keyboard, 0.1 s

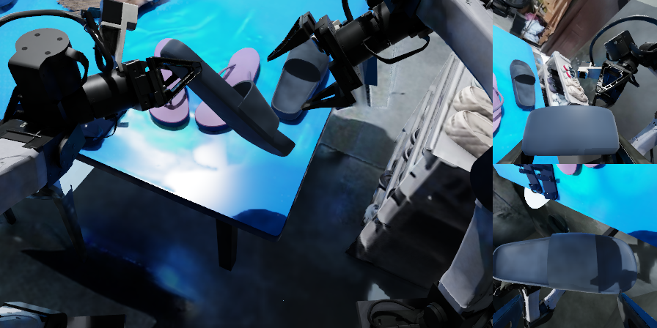R 88 463 418, -77 62 -14, 62 68 -39, 91. L -74 444 416, 85 10 51, 43 -68 -59, 67. Camera 729, 3 86 50, 100 -4 0

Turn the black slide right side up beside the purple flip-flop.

L> x41
